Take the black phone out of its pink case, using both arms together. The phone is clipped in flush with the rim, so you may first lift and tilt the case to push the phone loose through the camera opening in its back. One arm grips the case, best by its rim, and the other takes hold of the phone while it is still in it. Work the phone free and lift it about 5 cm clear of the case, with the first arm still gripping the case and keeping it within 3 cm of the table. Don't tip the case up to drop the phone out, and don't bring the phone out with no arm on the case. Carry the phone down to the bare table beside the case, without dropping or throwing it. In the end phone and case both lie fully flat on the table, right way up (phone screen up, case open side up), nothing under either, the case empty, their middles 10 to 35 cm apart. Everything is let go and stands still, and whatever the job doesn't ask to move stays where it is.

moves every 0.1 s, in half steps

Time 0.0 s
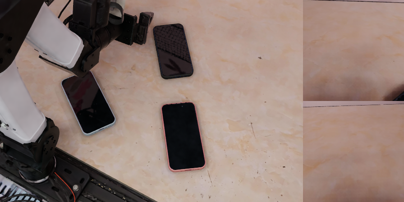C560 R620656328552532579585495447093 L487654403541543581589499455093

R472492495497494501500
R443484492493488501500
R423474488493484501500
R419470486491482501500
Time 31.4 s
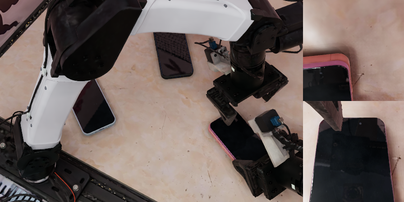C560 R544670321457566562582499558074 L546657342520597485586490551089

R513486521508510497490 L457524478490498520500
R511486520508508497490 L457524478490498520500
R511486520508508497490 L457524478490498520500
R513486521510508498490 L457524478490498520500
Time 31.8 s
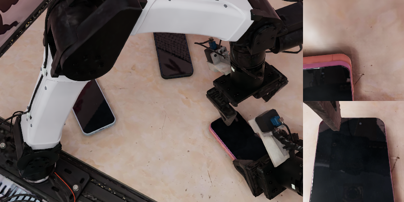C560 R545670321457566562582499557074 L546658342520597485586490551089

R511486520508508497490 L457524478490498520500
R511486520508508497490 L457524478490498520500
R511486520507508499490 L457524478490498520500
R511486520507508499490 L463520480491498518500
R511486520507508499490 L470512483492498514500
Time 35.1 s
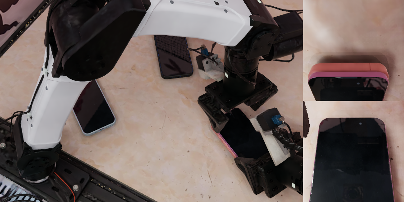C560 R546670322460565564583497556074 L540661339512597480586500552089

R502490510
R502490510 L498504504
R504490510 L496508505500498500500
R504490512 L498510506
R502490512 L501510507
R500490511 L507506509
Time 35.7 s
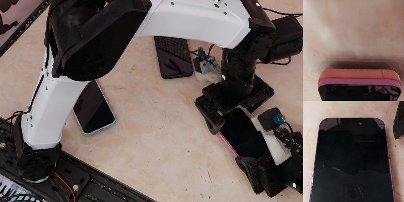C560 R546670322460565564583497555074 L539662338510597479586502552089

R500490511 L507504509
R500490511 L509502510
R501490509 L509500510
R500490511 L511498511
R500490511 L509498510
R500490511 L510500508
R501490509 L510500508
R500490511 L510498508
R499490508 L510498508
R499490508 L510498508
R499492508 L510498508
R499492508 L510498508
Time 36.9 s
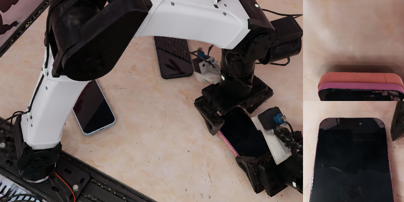C560 R546669322460565565583496555074 L539663338511597479585501552089

R500492506 L510498508
R500492506 L506498507
R500492506 L505498504
R500492506 L506498502
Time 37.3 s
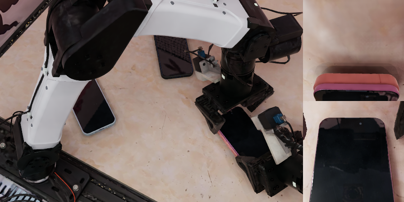C560 R546669323460565565583496555074 L539663339512597480585500552089

R500492506 L504498502
R500492506 L504498502
R500492506
R500494504
R501496503
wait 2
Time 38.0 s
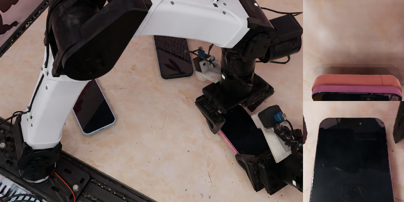C560 R546669323460564565583496555074 L539663339512597480585500552089

L502500501502498501460
L502500501500498500460
L502500501500498500460
L498500499499500502460
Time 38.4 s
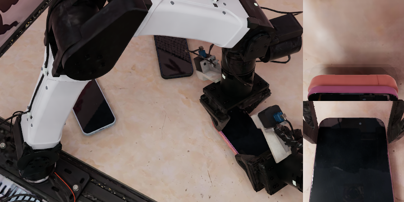C560 R546669323460564565583496555074 L540663340513597480585499552070

L500500500499500502460
L500500500499498502460
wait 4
R500502500 L498486499
R500506500 L497474501
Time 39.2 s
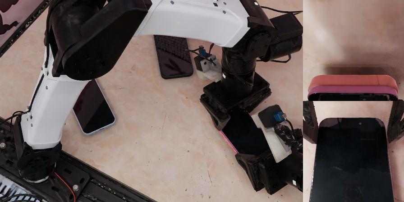C560 R546668324460564566583496555074 L540662340513597481585499552070

R500512500 L496464500
R500518496 L496456500
R501528492 L491446507
R501536487492500499490 L486438514
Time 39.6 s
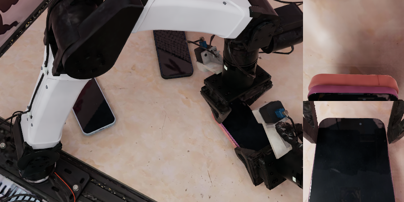C560 R545665326459559570583494555074 L539658342511598482585500553070

R503542482488500497490 L477430525
R504550474482502497490 L470424531
R507558466478502495490 L470434525
R508566460472500495490 L467436527
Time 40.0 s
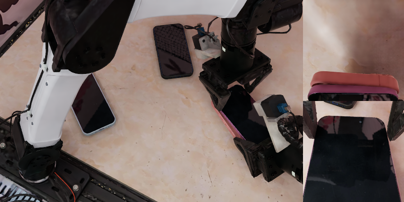C560 R545662330458552574584491554074 L539652345513596477585501553070

R510574454468500493490 L464438530
R509578452466500493490 L461438536506500500490
R512584449464502492490 L461440536508500501490
R513590443463502491490 L462448534510498502490
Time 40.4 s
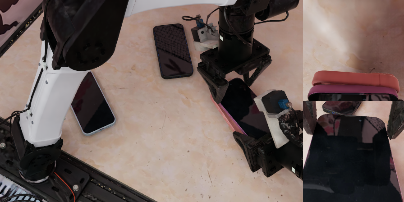C560 R544659332457549576583490554074 L538648347514596474586502552070

R514596441461502490490 L464456530512498503490
R515600437456502491490 L464462529514496503490
R515600437457502489490 L466464529514496503490
R517600438457502489490 L466464529516496504490
R517602438457502489490 L466470529516496504490
R517600438457502489490 L466476529516496504490
R517600438457502489490 L466482529514496503490
R517602438457502489490 L466488529516496504490
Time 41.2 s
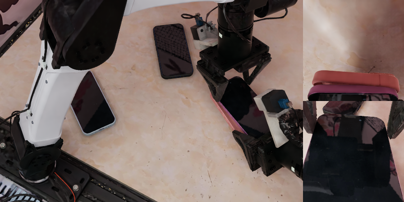C560 R544659332457548576583490554074 L538648347514595473586502551070

R517600438457502489490 L466492529516496504490
R517600438459502490490 L466494529516496504490
R516596440459502490490 L468490530515496506490
R516594440461502490490 L467488532515496506490
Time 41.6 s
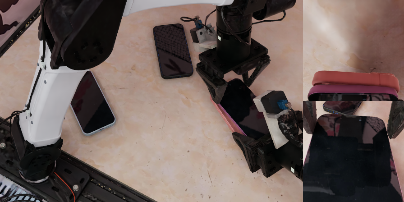C560 R544659331457549575583490554074 L538649347515595473586501551070

R516592440461502490490 L467486532515496506490
R516592440461502490490 L465486531515496506490
R516592441461502490490 L467486532515496506490
R516592441461502490490 L467486532515496506490
R516592441461502490490 L465486531515496506490
R516592441461502490490 L467486532515496506490
R516592441461502490490 L467486532515496506490
R516590441461502490490 L467484532515496506490
R516586441463502491490 L467484532515496506490
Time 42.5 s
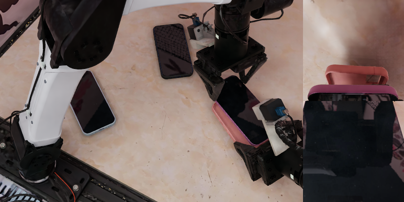C560 R546668326460559570584493553074 L536649350513596476585502553070

R506548464476498495490 L475482518512498503490
R497506492496496500490 L485480500506502500490
R497506492496496500490 L487478495
R495506491496496500490 L490478494
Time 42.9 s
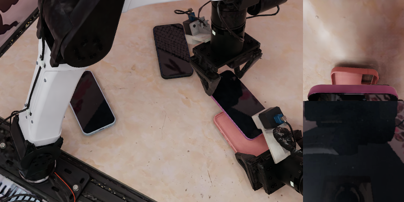C560 R547670325461562568585495553074 L534650352511597479584502554070

R495506491496496500490 L490478494
R495506491496496500490 L490478494
R495504491496496500490 L492478494
R495504491496496500490 L492478492
R494504493496496500490 L492478494
R494506493496496500490 L492478494
R494504493496496500490 L492478494
R497504492496496500490 L463484491503504497490
R496502494496496500490 L434492488503504497490
R495502491496496500490 L417496487504504495490
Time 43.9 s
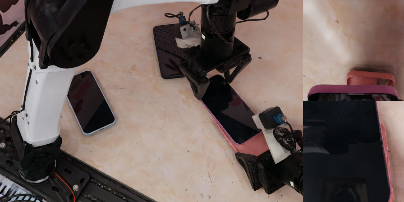C560 R547670325461562568585495553074 L527651350509597477585505553070

R494502493496496500490 L422498496506502492490
R495502491496496500490 L428504501508504490490
R494502493496496500490 L435510501508504492490
R494502493496496500490 L437520500508504492490
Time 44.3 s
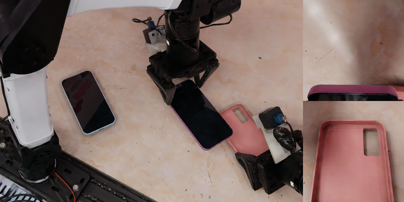C560 R547670325462562568585495553074 L513652348509597478584504554070

R494502493496496500490 L439530501506504492490
R494502493496496500490 L460522503506504492490
R494502493496496500490 L482532508506506492490
R496502494496496500490 L501538509506506492490
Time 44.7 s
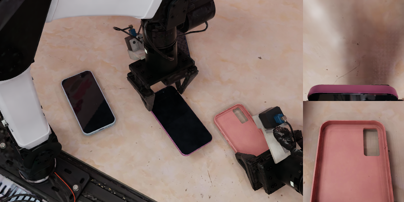C560 R547670325462562568585495552074 L505657347510597478585503553070

R496502494 L501536507505504493490
R496500494 L504536506504502495490
R496500494 L508536508504502495490
R495500496 L506538507
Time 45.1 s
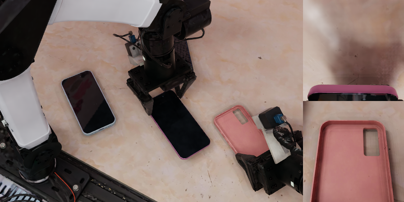C560 R547671324462563567585495553074 L505661348512597479585501552070

R495500496 L502540505
R495500496 L503536503
R495500496 L503532503
R495500496 L501524503
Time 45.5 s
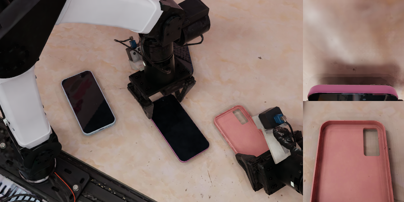C560 R547671324462563567585495553074 L505665348512597480585500552070

R495500496 L501524503
R495500496 L499526502
R494500498 L497528501
R494500498 L498524499
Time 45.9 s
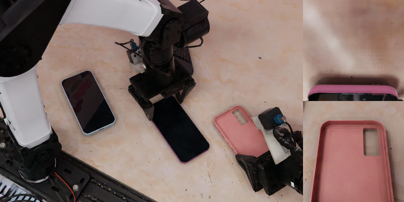C560 R547671324461563567584495553074 L506667348513597480585499552070

R496500498 L497518501
L496518500
L496518500
R496500498 L496518500
R496500498 L496516500
R496498498 L496516500
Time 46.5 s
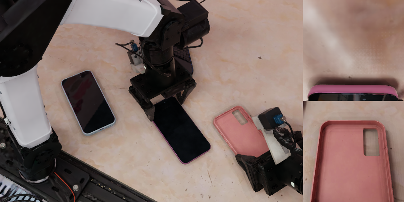C560 R547671324461563567584495554074 L506668348514597479585499552070

L495514502
L493514501
L493514501
L493514501
L492514503
